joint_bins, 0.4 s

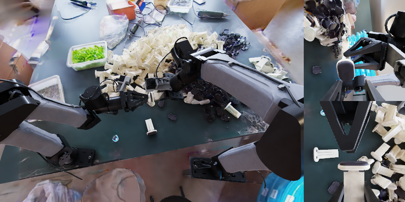R joints 30 89 70 -53 -30 -74, 250 -67 148, -2 57 -82, 96 25 15, 29. L joints -41 93 20 72 32 -77, 226 -3 157, 28 -96 -4, -20 -10 97, 39. Camera -44 -80 628, 48 8 -87, 8 -100 -5

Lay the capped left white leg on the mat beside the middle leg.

129 128 128 128 128 127 52 114 76 115 109 105 149 108
